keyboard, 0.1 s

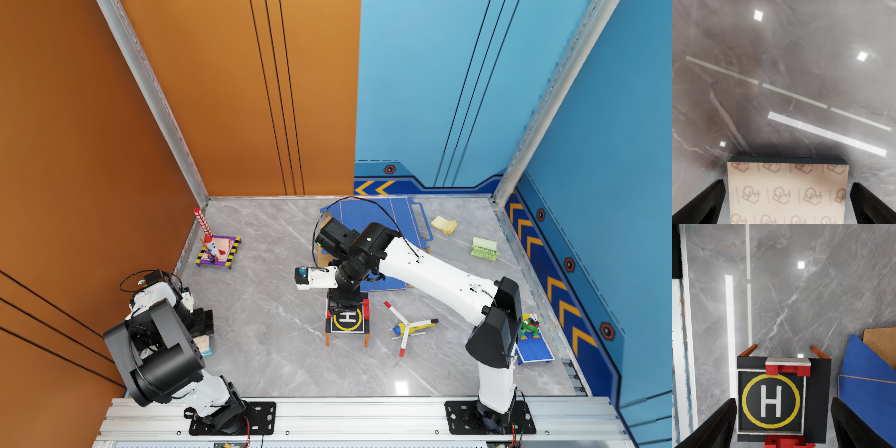R -14 694 359, -34 94 1, -1 -1 100, 72. L -404 854 324, -2 100 -1, 95 3 32, 89. Camera 875, -1 76 65, 100 1 0

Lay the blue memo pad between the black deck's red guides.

-
